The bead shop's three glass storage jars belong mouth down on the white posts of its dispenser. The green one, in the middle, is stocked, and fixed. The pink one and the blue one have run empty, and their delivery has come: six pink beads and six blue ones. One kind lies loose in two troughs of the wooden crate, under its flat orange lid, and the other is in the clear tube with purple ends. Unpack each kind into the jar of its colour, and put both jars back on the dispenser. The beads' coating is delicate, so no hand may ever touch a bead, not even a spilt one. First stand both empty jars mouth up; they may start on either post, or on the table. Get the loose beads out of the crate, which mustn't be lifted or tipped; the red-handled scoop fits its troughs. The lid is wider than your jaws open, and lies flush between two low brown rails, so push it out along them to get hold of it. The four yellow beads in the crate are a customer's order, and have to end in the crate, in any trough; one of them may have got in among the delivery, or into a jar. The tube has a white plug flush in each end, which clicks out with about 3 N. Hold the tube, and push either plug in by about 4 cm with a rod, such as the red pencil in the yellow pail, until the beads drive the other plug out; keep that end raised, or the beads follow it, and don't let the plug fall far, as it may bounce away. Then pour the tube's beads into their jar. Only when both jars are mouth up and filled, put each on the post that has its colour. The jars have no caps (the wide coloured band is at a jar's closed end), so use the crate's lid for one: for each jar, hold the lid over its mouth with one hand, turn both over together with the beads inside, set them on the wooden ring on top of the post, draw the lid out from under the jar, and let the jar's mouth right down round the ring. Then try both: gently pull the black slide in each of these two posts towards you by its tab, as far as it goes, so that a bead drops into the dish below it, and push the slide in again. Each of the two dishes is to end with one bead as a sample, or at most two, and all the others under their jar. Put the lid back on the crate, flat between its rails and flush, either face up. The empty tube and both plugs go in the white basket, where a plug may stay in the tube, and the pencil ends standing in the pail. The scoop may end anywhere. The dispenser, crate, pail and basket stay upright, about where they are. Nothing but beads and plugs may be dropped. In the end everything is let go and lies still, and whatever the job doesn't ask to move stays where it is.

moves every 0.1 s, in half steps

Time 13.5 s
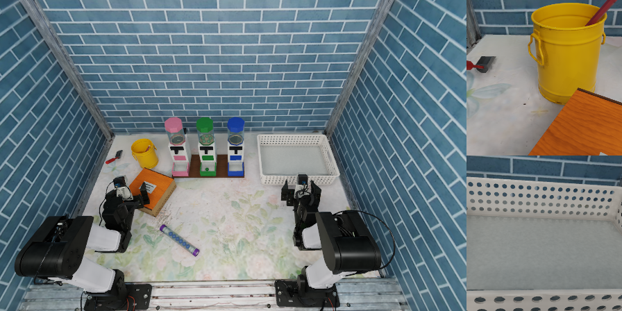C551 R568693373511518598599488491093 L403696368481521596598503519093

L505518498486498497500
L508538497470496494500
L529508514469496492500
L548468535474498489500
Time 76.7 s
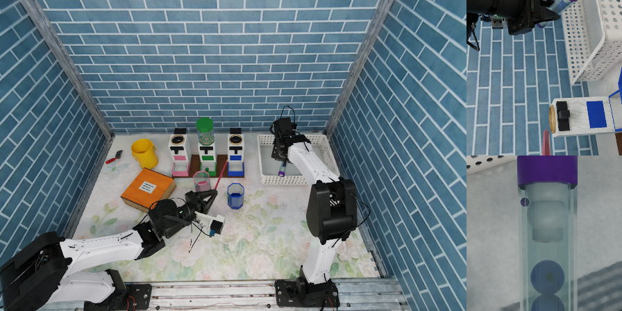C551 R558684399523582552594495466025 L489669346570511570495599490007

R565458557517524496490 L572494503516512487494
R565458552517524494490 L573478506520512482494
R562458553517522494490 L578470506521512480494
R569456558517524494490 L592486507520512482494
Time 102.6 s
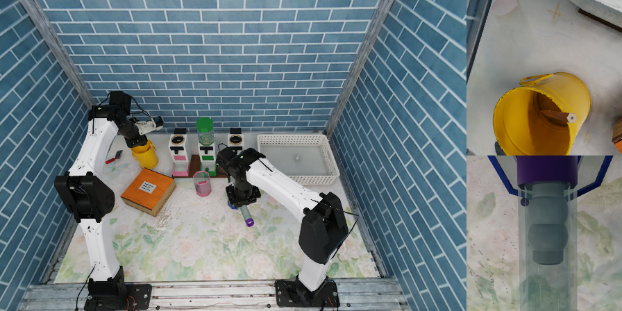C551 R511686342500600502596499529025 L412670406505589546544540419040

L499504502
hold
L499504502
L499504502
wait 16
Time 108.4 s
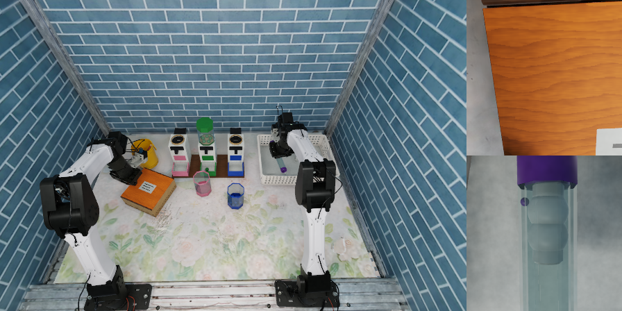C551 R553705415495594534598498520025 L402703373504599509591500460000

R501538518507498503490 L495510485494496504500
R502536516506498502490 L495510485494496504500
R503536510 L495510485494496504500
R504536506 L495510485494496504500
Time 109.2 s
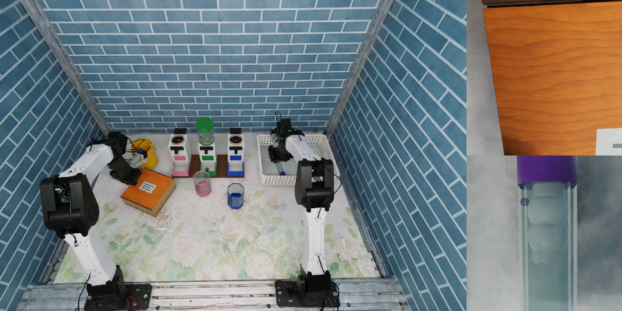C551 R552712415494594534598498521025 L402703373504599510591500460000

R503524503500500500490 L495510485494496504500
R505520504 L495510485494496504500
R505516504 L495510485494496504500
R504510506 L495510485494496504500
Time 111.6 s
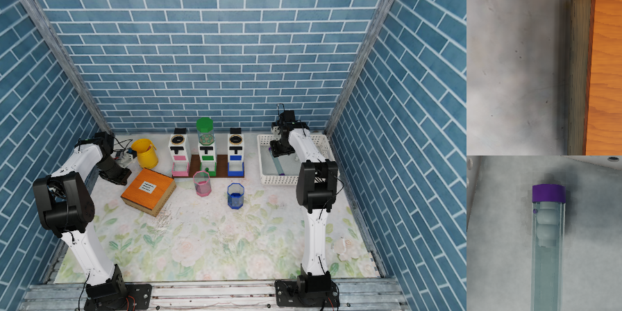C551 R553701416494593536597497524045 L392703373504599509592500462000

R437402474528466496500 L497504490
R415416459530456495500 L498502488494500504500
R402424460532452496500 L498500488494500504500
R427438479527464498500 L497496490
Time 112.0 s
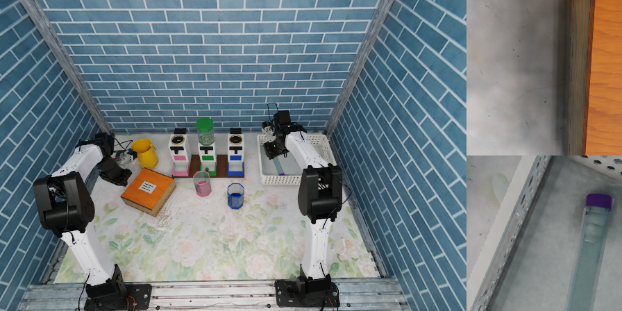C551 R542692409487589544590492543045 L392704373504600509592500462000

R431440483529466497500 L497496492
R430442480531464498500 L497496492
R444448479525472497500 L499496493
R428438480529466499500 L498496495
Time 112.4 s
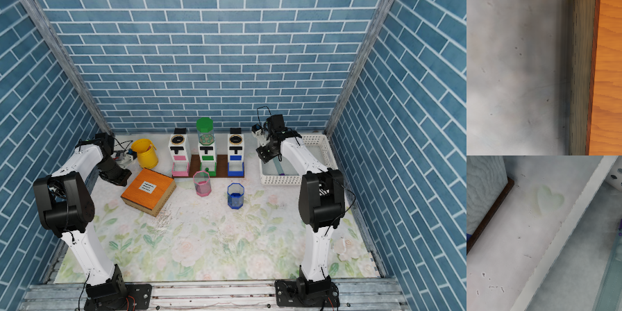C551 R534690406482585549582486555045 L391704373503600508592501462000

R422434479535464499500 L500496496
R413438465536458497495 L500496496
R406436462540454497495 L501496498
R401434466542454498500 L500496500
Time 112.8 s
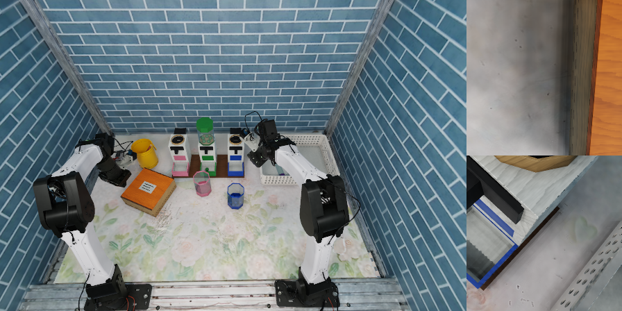C551 R524687401475580554571478567041 L391704372502600507592501462000

R405436468544454498500 L499496502
R404440470544454498500
R405444468544454498500
R404446465545456501500
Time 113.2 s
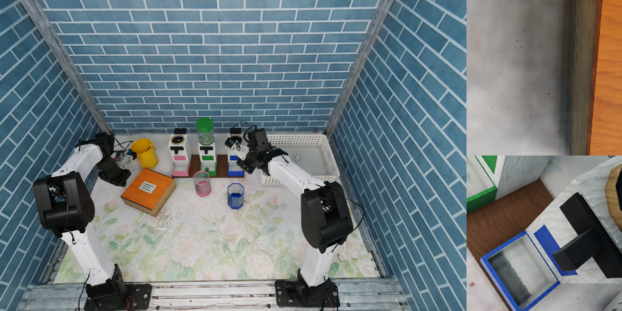C551 R511685395464572559553464577041 L391704372502600507592501462000

R405446463545456501500
R405444463547456502495
R405442463548456504495
R404442461548458504500
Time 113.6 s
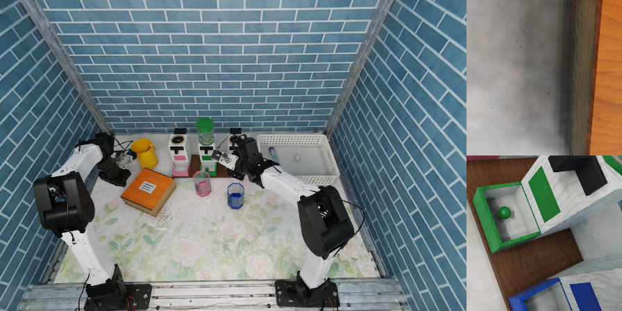C551 R496684388450562560533449580037 L391704372502600507592501462000

R404444461548458504500
R403442458550458505500
R403442458551460508500
R432446470540472508500
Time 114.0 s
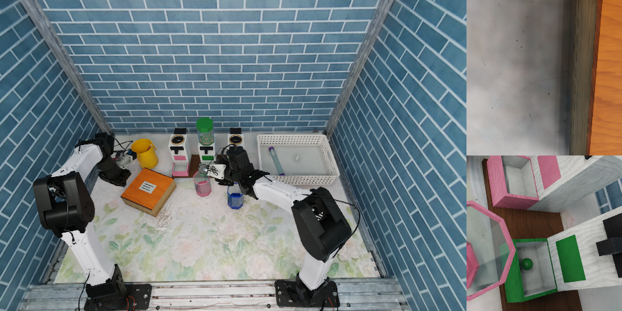C551 R482683381438552559516435574037 L391704372502600507592501462000

R430448469540472508500
R427452468540470508500
R439462471532476507500
R429470462532472507500
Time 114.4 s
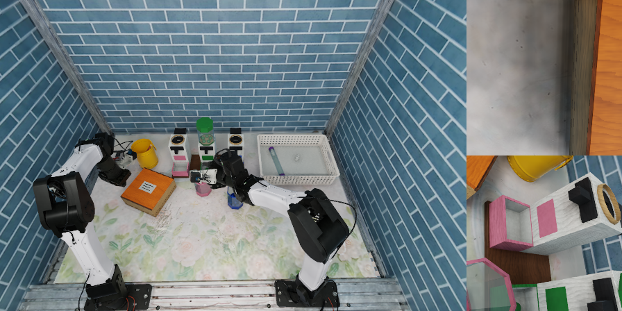C551 R473678377430541558509424564037 L391704372502600507592501462000

R424480463535472505500
R437486468528478505500
R430486461533476505500
R426480459536474506500
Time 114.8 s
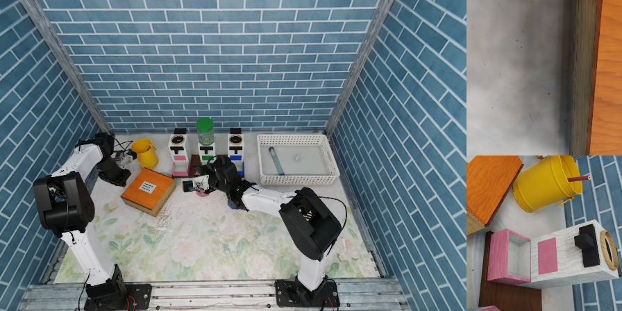C551 R464678373423533554502416554037 L391704372502600507592501462000

R438478466532478507500
R432480461535476510500
R425478461540476512500
R438480466534480512500
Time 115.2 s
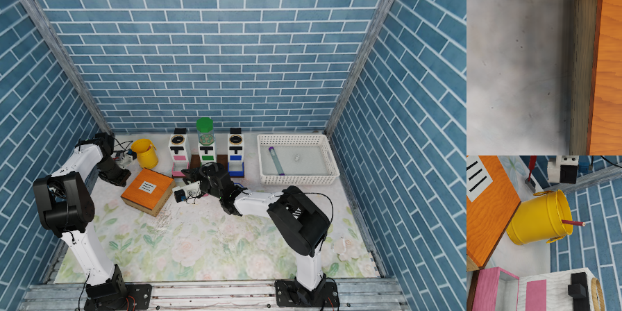C551 R456678369417524550499409541037 L391704372502600507592501462000

R436488461538480513500
R436486461545480516500
R442512463546482514500
R448538464543482511500
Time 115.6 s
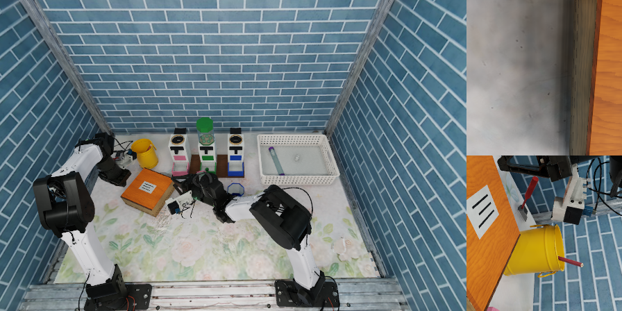C551 R445684364411513544497403523037 L391704372502600507592501462000

R463540470539486511500
R475538477534490512500
R482530480530492512500
R484522481526494511500
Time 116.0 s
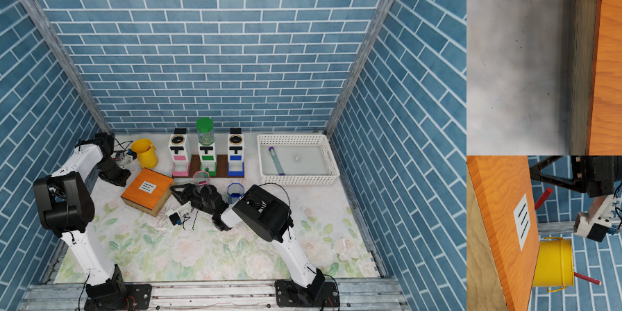C551 R443696362409507541497401510037 L391704372502600507592501462000

R486516481522494509500
R488510482518494509500
R487496484514496508500
R486494486510496506500
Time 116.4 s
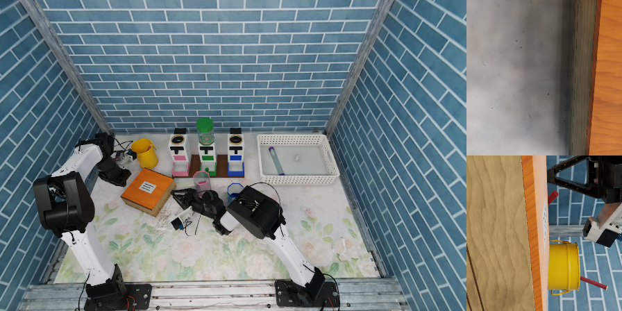C551 R443701361409504540498400503037 L391704372502600507592501462000

R486492488508496507500
R486500488506496507500
R486506488505496504500
R485504490505498504500
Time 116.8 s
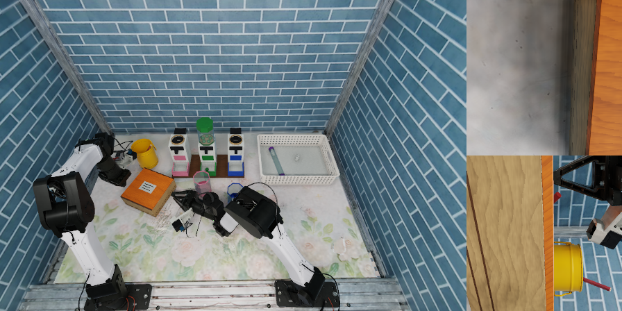C551 R443704361408503540497400502037 L391704372502600507592501462000

R485498490507498505500
R485494490506498507500
R487490490504498506500
R486486492504498506500
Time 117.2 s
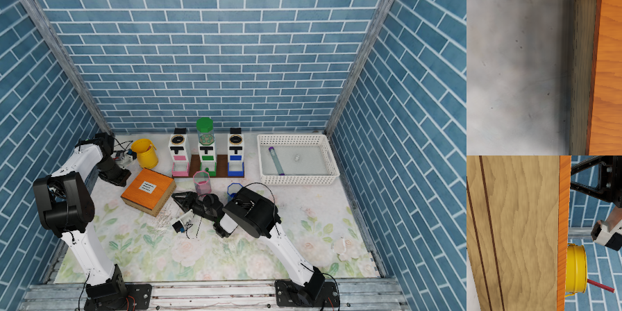C551 R442706361408503540497400501037 L391704372502600507592501462000

R486482492504498506500
R486484492502498505500
R487486490502498505500
R490490492
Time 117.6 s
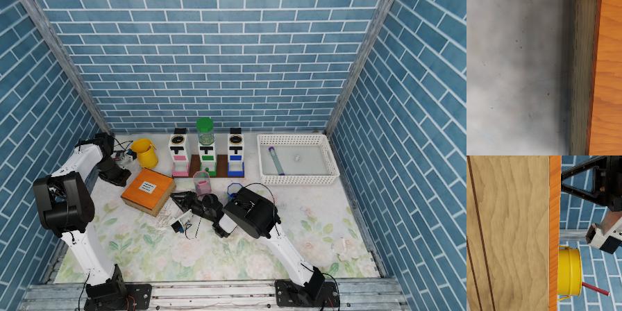C551 R441704360408501539499400499037 L391704372502600507592501462000

R493494495
hold
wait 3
R497504503
R493508506497500497500
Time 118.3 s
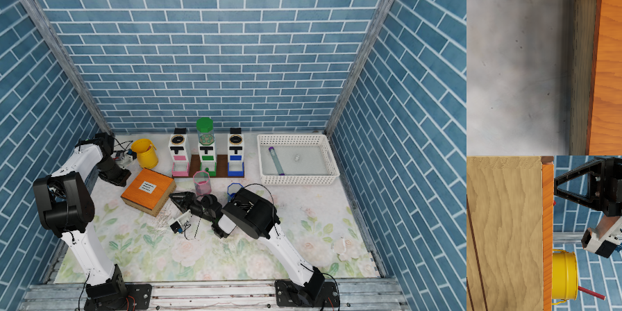C551 R440704360408500539500400499037 L391704372502600507592501462000

R484506508 L504500502500502500500
R474508511 L508500501
R468510511497502497500 L516500504501506498500
R468514511495502496500 L526500504501508498500
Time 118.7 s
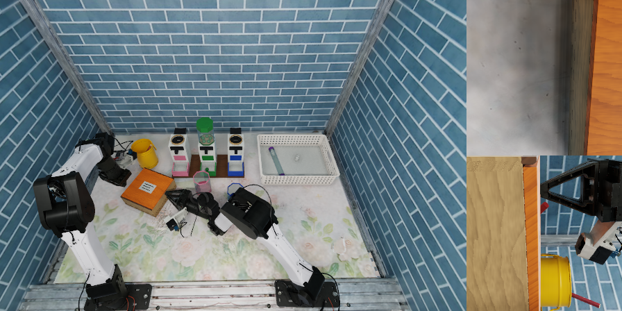C551 R437702361408497538502400497037 L391704372502600507592501462000

R475516507496502494500 L535500505502510501500
R484514508496502494500 L538500507502512501500
R494514509496504494500 L537500504500512500500
R499516508496504494500 L534500501500510500500
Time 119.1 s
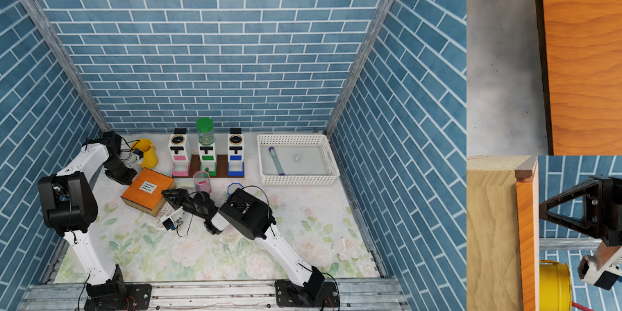C551 R433702362407497538502400497037 L397704374502600508590502456000

R500518504494504493500 L533500498500510500500
R500518504496504494500 L535502495498510499500
R500516504495502496500 L531502493498508499500
R500514504495502496500 L527502492498508499500
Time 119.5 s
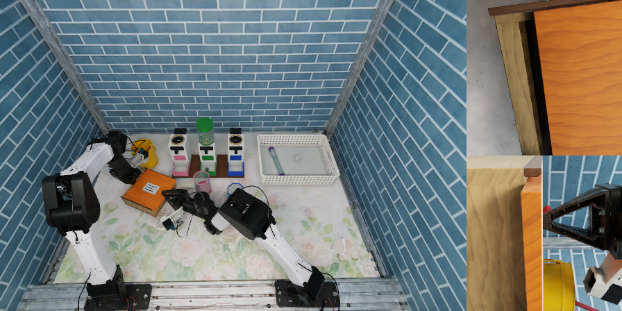C551 R433703362408498538501400498037 L401704375502600509588502453000

R501512503 L526504489498508499500
R501506503 L527504487496508498500
L525504486496506500500
L523502486496506500500
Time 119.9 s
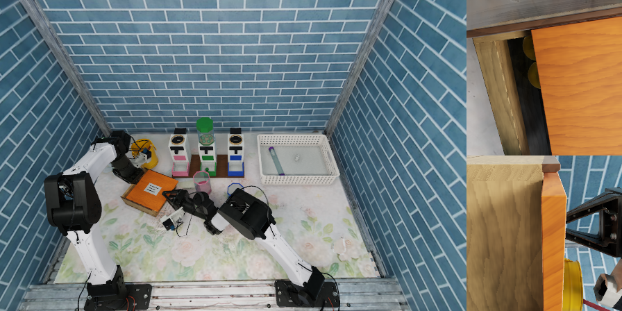C551 R433704362408500539499400500037 L403704375502600509587503451000

L521504485496506498500
L515504484496504498500
L511504483
L510504485
L510502485
L510502485
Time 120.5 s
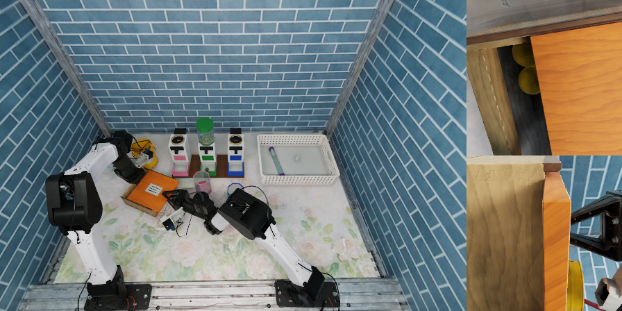C551 R433704362408501539499400500037 L404704375502600509586503449000

L510502485
L508500486
L504496491
L500492494
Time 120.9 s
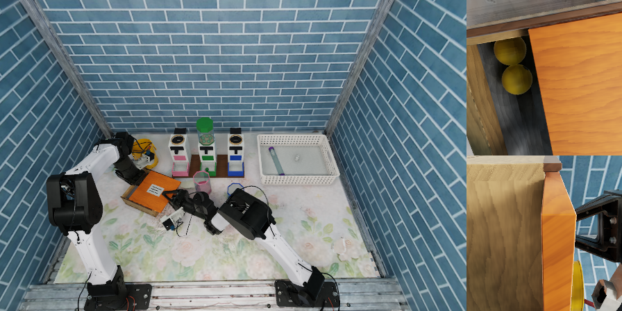C551 R433704362408501539499400500037 L405705374503600507586501449000

L500494496
L500496496
hold
hold
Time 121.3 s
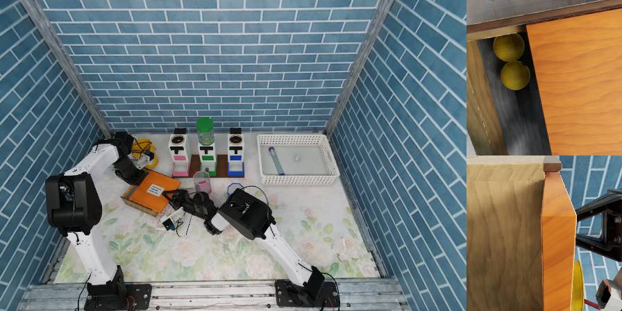C551 R433704362408501539499400500037 L406704374503600508586501449000

hold
R500498500502500501463
R500498500502500501463
R500498500502500501486
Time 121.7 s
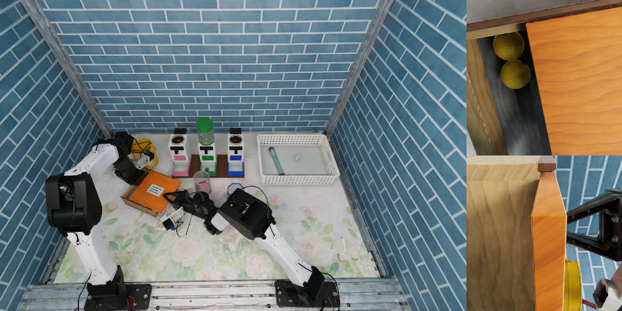C551 R433704362408500539500400500006 L405704374503600508586502449000

R500502500501500498495
R500500500500500500495
R500502500501500498495
R503496497 L502486494496500498500
R506492496499500497495 L506472491
R517470490 L509440495506498491514
R528450483499498497495 L512412503518496488508
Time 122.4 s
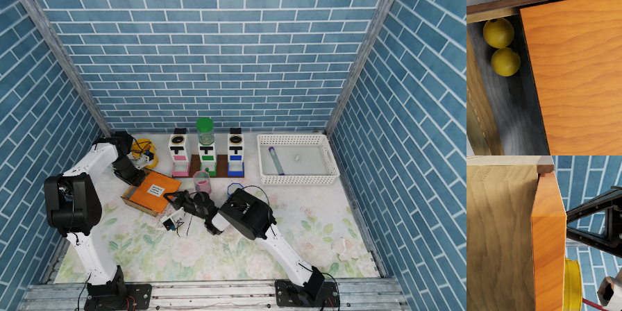C551 R434703362408501539499400501006 L406701372504600506586499448006

R548418477501496498495 L510396497534494481518
R561390473505496504495 L508394486541490478512
R569386468507494509495 L504418474540490477525
R572396471509496510495 L501442477534490479518
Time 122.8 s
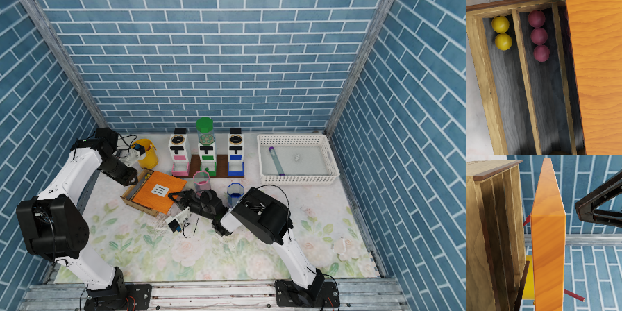C551 R443692356408503538497400502006 L408685365513596523587500451033

R576418477507498509495 L503456486532490481509
R556442484506498507495 L501472503524492484500
R560452481506498507495 L500466500528492485511
R563458478506498507495 L498460499529492486511
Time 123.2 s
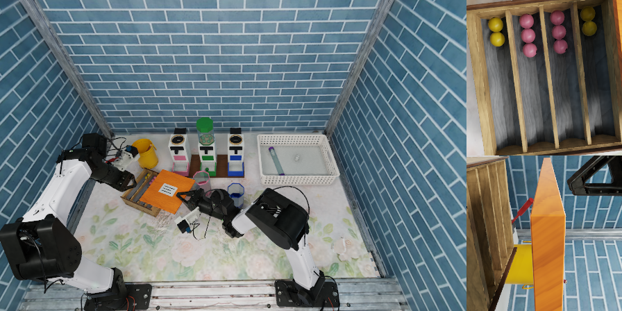C551 R453687353408504538496400502006 L409681360519592533589498454045

R571460475506500507495 L497458490531492487506
R554454483509500510495 L496458500528492490500
R539450488511500511495 L497462503525492491500
R530454491511500511495 L496468505523494490500
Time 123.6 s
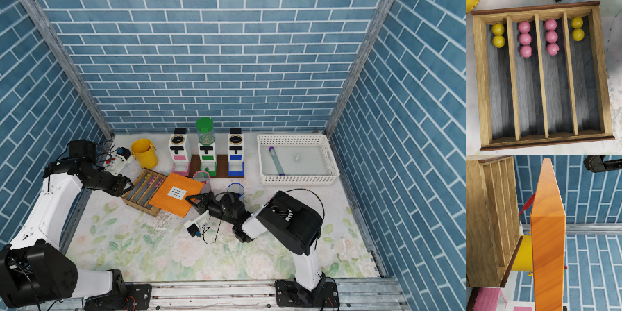C551 R460687350408506539495400503006 L409676356522588542590499456048

R529460492509500510495 L493472501523494492500
R526460495509500510495 L492470503522494494500
R523460496509500510495 L494472510519494495500
R519460497509498510495 L494476515517496494500
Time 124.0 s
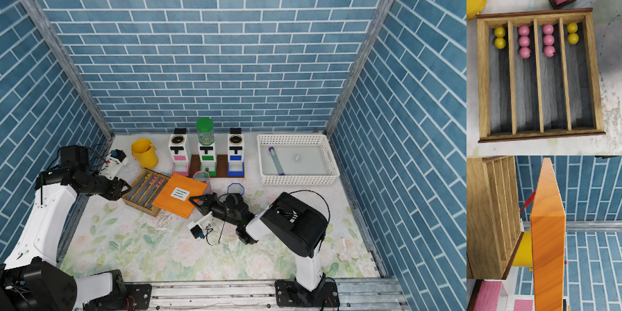C551 R464686349408506540495400504006 L409672352524584549591499458048

R513462499509498510495 L492480514517496496500
R511462500509498510495 L491482511517494496500
R509464499509498510495 L492478510516494498500
R509464499509498510495 L490478513516496498500
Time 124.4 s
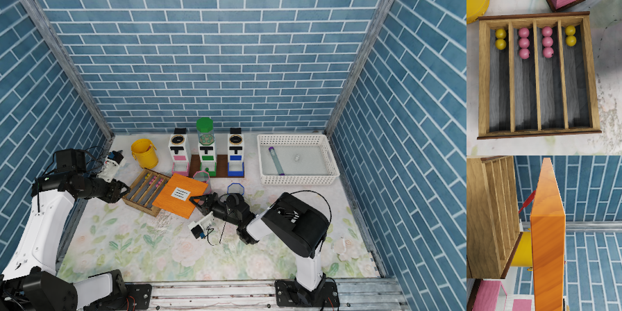C551 R464686348408506539495400503006 L409671350524582552591499459048

R509464499509498510495 L491482518514496497500
R506468500508500507495 L491488522512496498500
R503478499506500507495 L493490523509498499500
R501492498 L490490524509498499500
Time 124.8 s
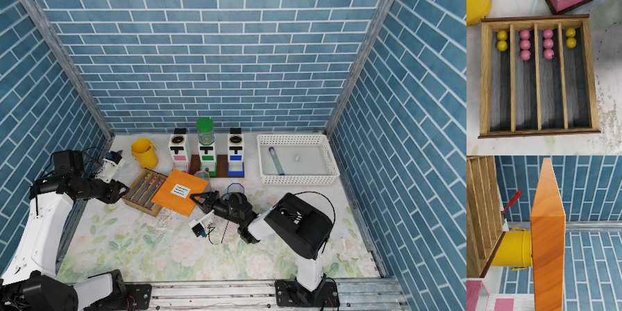C551 R465681349408500539500400499006 L409670350524581554591500460048

L490490524509498499500
R500506500 L492490520509498499500
R499508502 L495494517
R499508502 L497498512
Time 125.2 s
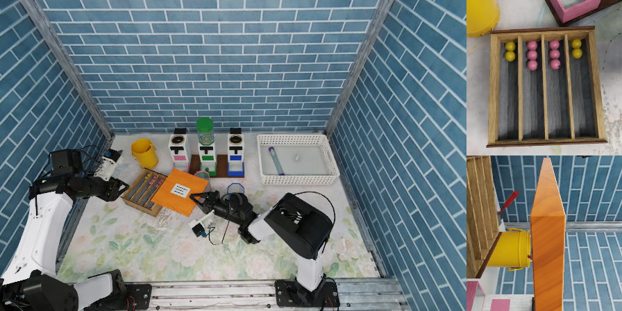C551 R465680348408499539501400499006 L408669352524579557592501460048

R499508502 L498500506
R499508502
R499508502
R499508502
R499508502
R499508502
R499506502
R499506502
R499506502
R499506502
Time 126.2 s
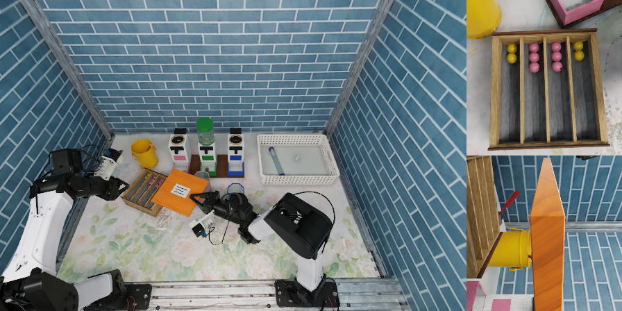C551 R465681348408499539500400499006 L408669353524578557592501460048

R500504500
hold
hold
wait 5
R512498492499496497495 L485496522506494500500
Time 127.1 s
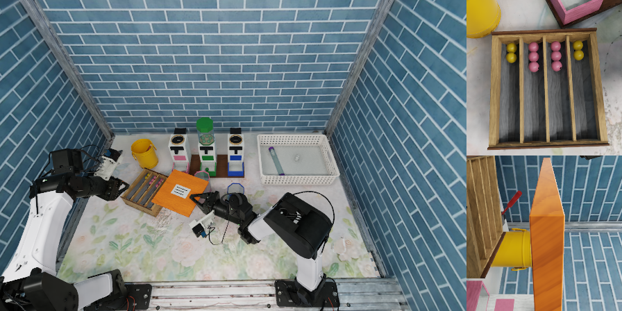C551 R465681348408500539500400500006 L408669352524578557592501461048

R526498485497492497495 L467494545514486502500
R551492482497492497495 L448504563516480502500
R568476482498494499495 L438514574516476502500
R570466481500494500495 L436524573514476503500
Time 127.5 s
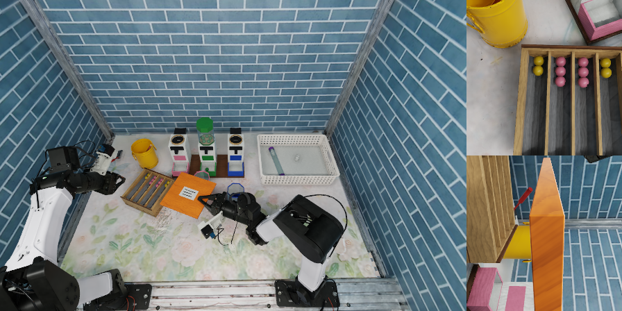C551 R474682348408504538497400502006 L401670360519575563595502469048

R572466482 L433532570512476503500
R575474481498496499495 L431538569512476503500
R578482478494498498495 L427544568510474502500
R554490479494496498495 L447534552510480502500
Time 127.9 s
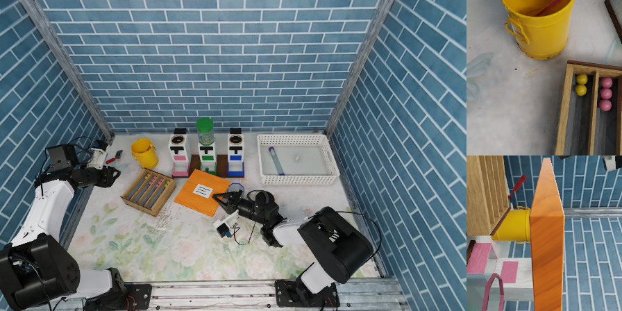C551 R487677347409503540497400502006 L392675369512573568598502480048

R551490480494496498495 L447532550510480502500
R560494481493498497495 L442532552510480502500
R577492480493502497495 L431540563510478502500
R555490481494500498495 L445536549507482503500
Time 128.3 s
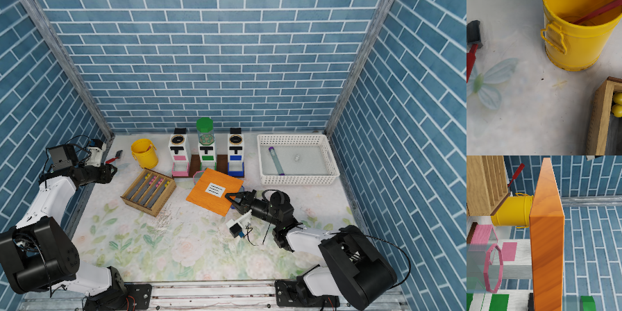C551 R498674346410504543497400503006 L384681376507571570599501489048

R551492480492500499495 L445530549507482503500
R558498480490502498495 L441524554509482504500
R577494482490508498495 L430534560510480502500
R579484480494512500495 L429536562509480504500
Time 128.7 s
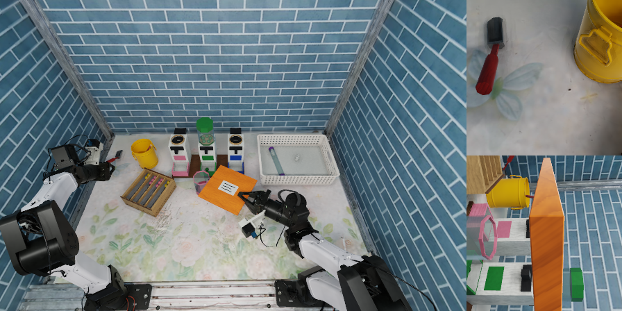C551 R509669345413503549498400503006 L377688383503571571600499497048

R575482481494512500495 L434530562511482505500
R574486483494512500495 L436522561511482505500
R551500486490508498495 L447510550511486505500
R547504487490508498495 L459506537509488506500
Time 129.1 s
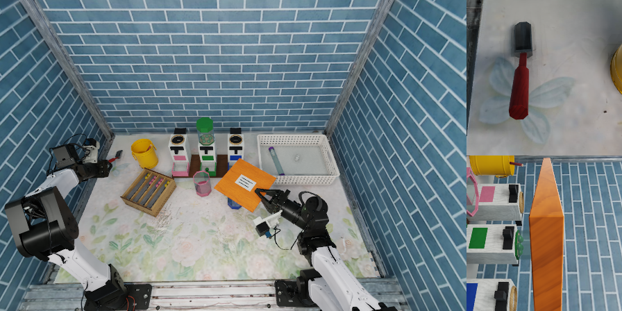C551 R521663345418500558499400499006 L370693389499570572600498503048

R541504489492508499495 L470504527509490506500
R545496490496510500495 L475504524507492505500
R538494492497510501495 L476508523505494504500
R528496490496506500495 L477510519505494504500
